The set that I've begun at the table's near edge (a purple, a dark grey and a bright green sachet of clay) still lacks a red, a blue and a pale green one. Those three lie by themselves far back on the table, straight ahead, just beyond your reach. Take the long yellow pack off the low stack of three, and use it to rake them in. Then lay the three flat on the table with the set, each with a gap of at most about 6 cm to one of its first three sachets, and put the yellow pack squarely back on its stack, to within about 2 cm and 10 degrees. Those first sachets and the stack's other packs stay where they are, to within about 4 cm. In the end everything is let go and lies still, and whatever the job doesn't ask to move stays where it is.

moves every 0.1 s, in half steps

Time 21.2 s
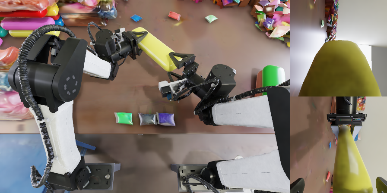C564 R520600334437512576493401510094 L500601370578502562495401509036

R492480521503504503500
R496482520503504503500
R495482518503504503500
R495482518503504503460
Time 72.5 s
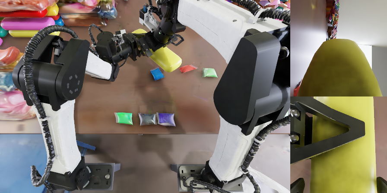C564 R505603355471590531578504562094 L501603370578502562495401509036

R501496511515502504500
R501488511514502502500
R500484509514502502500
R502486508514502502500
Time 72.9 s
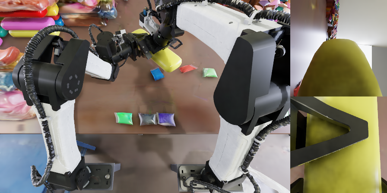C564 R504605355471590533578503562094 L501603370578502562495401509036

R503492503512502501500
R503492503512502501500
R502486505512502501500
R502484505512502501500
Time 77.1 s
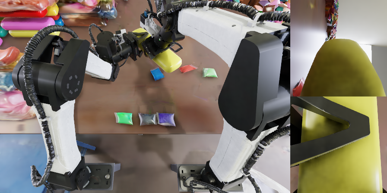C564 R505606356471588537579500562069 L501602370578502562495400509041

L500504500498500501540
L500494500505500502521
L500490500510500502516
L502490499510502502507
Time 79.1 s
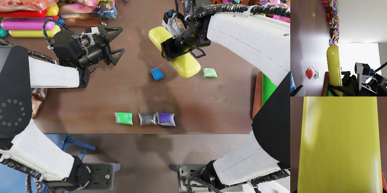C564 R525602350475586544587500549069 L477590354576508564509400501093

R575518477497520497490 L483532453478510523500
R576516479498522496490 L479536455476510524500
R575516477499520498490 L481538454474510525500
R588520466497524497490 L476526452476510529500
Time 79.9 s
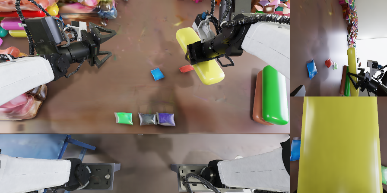C564 R548600344485585550596499529069 L469586345573532561537407505093

R571520472497518499490 L479510459481506522500
R567518474497516499490 L476510458482506524500
R567520474497514499490 L473516455479504527500
R579522466496518500490 L468510453478504530500
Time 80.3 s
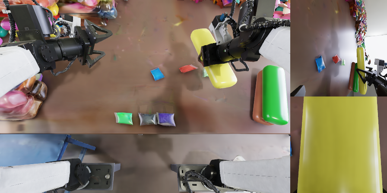C564 R560599341491585552598499518069 L465583341569542559549413504093

R566522470496514500490 L475510459482502524500
R562520472496512500490 L476508456482504524500
R563520469496512502490 L474512453479504525500
R572522465496514502490 L467504451480504529500
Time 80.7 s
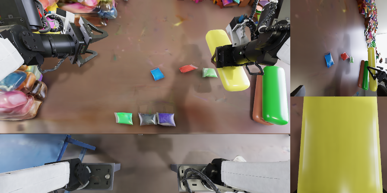C564 R572598338497584554600499508069 L461580338563552557561421504093

R559524466496512502490 L474506457482502524500
R556522468496510502490 L476506452482502524500
R558522469496510502490 L474508448480502524500
R571520468497512503490 L467500447480502529500
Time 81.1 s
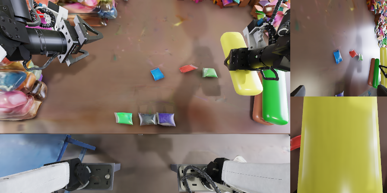C564 R584598334502584554600498498069 L457577333556561556572431504093

R557520472496510502490 L473502455481502522500
R556520472496510502490 L474502453481502522500
R556518474497510503490 L472506449480502524500
R571518472497514503490 L469500446479502527500
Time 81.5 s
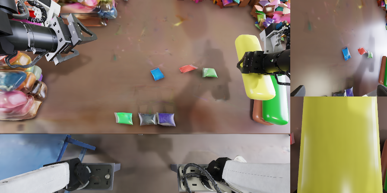C564 R595598330508584554599498489069 L453573330547569555581441504093

R562518476497512503490 L475500454483502521500
R560516482497510503490 L474500453481502522500
R564516486497510503490 L471502447480502524500
R576516483498512505490 L466498445480502529500
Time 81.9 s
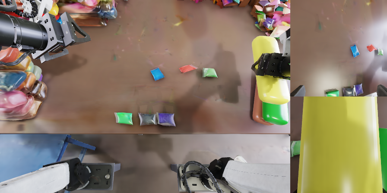C564 R606596326514582555598498479069 L449570326538575554588453503093

R563528484496510506490 L474502453481502522500
R560534482494510507490 L473502451481502522500
R562534483495510509490 L471502447480500524500
R576528483497514508490 L466496445482500528500
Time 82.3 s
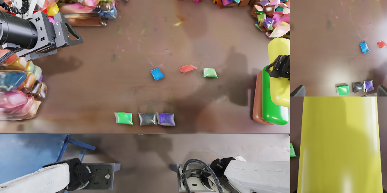C564 R615596323518582555596498472069 L446567322530580553593464502093

R565528484494512507490 L473498451483500521500
R559546484494510507490 L466494445481500526500
R555562486495510509490 L462494440479500531500
R547564487495508509490 L466496445480500529500
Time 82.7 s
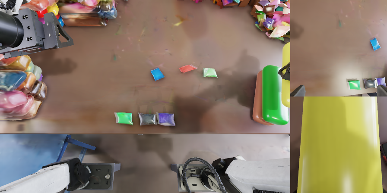C564 R627597320523582553593499462069 L440561317516584553598481501093

R536570492496506506490 L465496441481500531500
R519568502 L465498443480500529500
R509572505 L466498445480500529500
R502578499495498509490 L474502453481500522500
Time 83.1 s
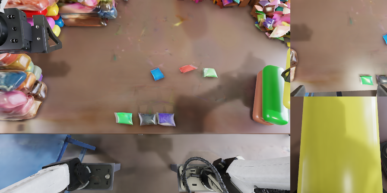C564 R631600320526581553592498460069 L436557312503585552600496500093

R497584497493498510490 L483512462482500513500
R497580497493498510490 L491518471483498506500
R496578495493498510490 L496518477483498501500
R496576495493498510490 L497518479484498499500
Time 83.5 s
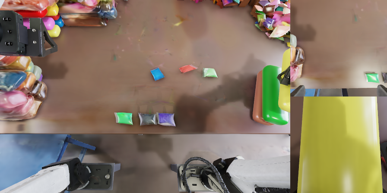C564 R631604320525581553592498460069 L434557311499586551600501499093

R496576495493498510490 L500518480484498499500
R493576494493498510490 L501518482486498498500
R493574494493498510490 L500516485486496498500
R492570493493498510490 L498514492490498498500
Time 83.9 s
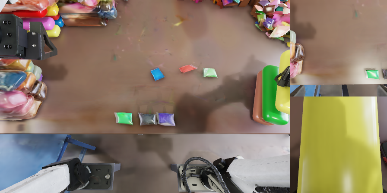C564 R631607320525581553592498460069 L434558308499588547600501499093

R492564493493498510490 L498510496492498497500
R492560493493498510490 L498510501
R492558493493498510490 L499506503
R491558491492498510490
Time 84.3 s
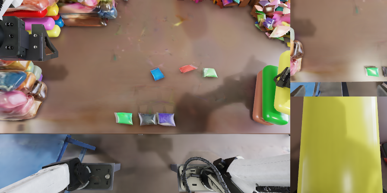C564 R631609320525581553592498460069 L434559308500590544600500500093

R491552491493498510490
R493532494496498506490
R499508498
R503496501
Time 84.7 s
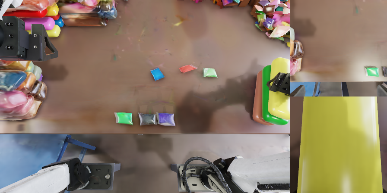C564 R630615319521583551592500461069 L434559308500590544600500500093

R503494501
R500496500
hold
hold
R500498500500500500526
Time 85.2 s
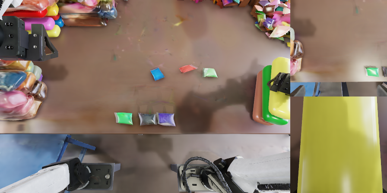C564 R630615319522583551592500461070 L434559308500590544600500500093

R500498500500500500526
R500498500500500500523
hold
R497500497
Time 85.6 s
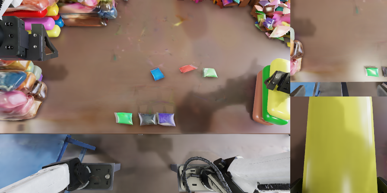C564 R631614320522582552592500461094 L434559308500590544600500500093

R498500496
R497478497
R497454497
R493410499
R489372501496498500500
R458388508491492500500
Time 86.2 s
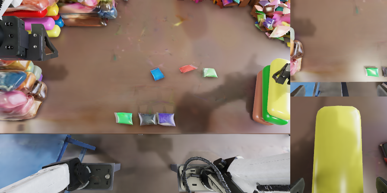C564 R632602321523582553592500461094 L434559308500590544600500500093

R425428514484486503500
R397480514473480508500
R393510516467480509500
R405512513467482504500
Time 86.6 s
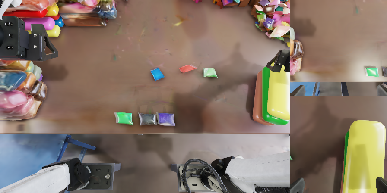C564 R618596327515585550596499473094 L434559308500590544600500500093

R414510513470484501500
R442510502475490498500
R444516503475490498500
R440524508473488499500
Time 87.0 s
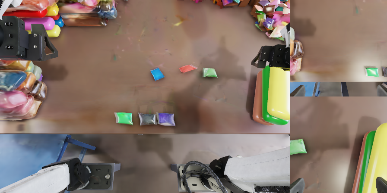C564 R607596331511589544598497483094 L434559308500590544600500500093

R430526514471486498500
R443528511474490501500
R443538506472492502500
R443542506471492500500
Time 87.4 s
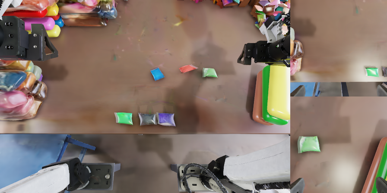C564 R596598335507592539600496493094 L434559308500590544600500500093

R433546513469490499500
R444538508473492499500
R445540505473492499500
R445540505473492499500
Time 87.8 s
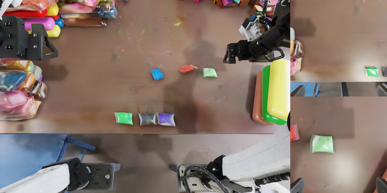C564 R586602340503595532600496503094 L434559308500590544600500500093

R435546512471490498500
R445542505475492498500
R444542502472492497500
R444542502472492495500
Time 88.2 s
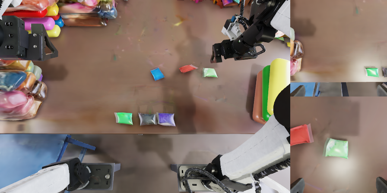C564 R576606344500597526599496512094 L434559308500590544600500500093

R437546511470490496500
R448542502472492497500
R446544496470492496500
R445542494469492494500
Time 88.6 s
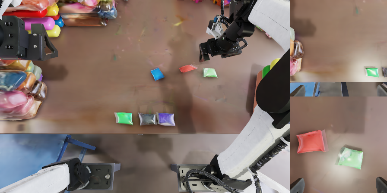C564 R566610349499598519598497521094 L434559308500590544600500500093

R440544503469490494500
R448544493471492494500
R456542485471494494500
R467536480471496494500
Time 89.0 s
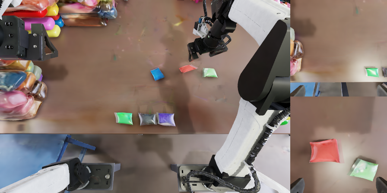C564 R557614353497599513596499528094 L434559308500590544600500500093

R470532487473496495500
R473534484475496494500
R474534477475496494500
R479532474475498494500
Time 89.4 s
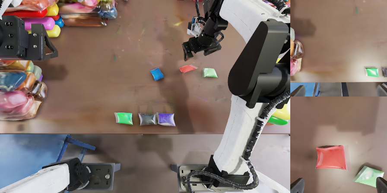C564 R553616356497599510595500532094 L434559308500590544600500500093

R485528476477498493500
R487528477477500493500
R487530475477498493500
R487530475477498493500
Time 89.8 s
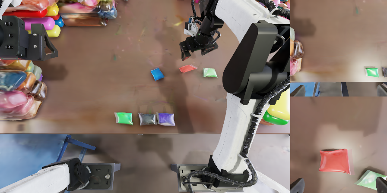C564 R551616357497600508594500534094 L434559308500590544600500500093

R489528472479500492500
R495526469479500492500
R499524470481502491500
R500524471481502491500
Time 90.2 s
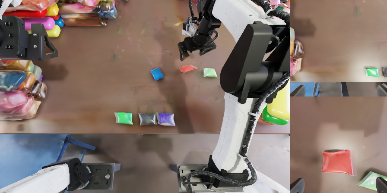C564 R549617357497600506594501535094 L434559308500590544600500500093

R501524473483502492500
R501524473483502492500
R501522473484502494500
R502516479487502495500
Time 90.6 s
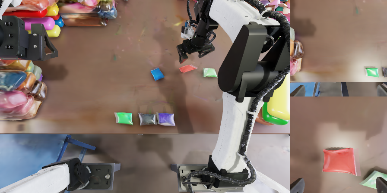C564 R549619355498600502594501535094 L434559308500590544600500500093

R502506486492502497500
R504500494
R502494499
R501494502
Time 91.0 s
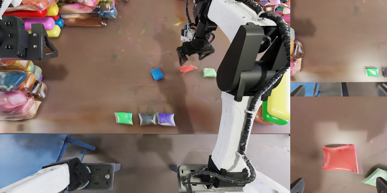C564 R549621353500600498594501534094 L434559308500590544600500500093

R499494503
R499494503
R499494503
R499494503
R499494503
R501496502
R501496502
R501496502
R501496502
hold
hold
R501496502
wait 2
R500526500502494499500
R500558500502488499500
R500556500502488499500
R499566503503484501500
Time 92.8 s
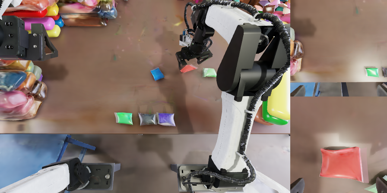C564 R549626352500600496593502536094 L434559308500590544600500500093

R499574512507480501500
R498568505504482500500
R500548504502488499500
R500530509504492500500
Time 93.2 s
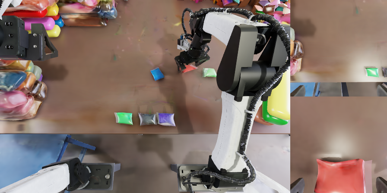C564 R549632352500600498591501541094 L434559308500590544600500500093

R500526504502494499495
R498526501500494500495
R500526496497496499495
R499524494496496500495
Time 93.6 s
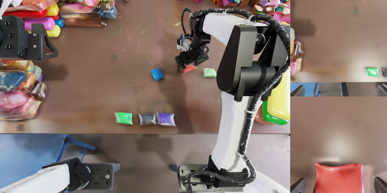C564 R549633353500600500590500543087 L434559308500590544600500500093

R499520494496498500495
R498518496497498499495
R499516494496500500495
R498512496497500499495
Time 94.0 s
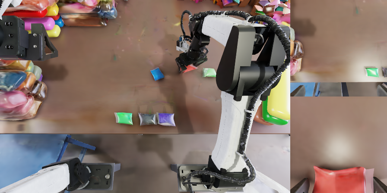C564 R549635353500600499590500544080 L434559308500590544600500500093

R499504498498500501495
R499504498498500501495
R498504496498500501495
R499504498498500501495
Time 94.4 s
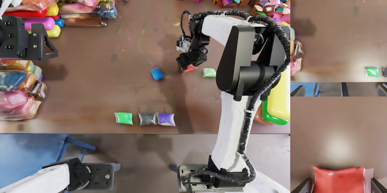C564 R549635353500600499590500544073 L434559308500590544600500500093

R499504498498500501495
R499504498498500501495
R499504498498500501495
R499504498498500501495
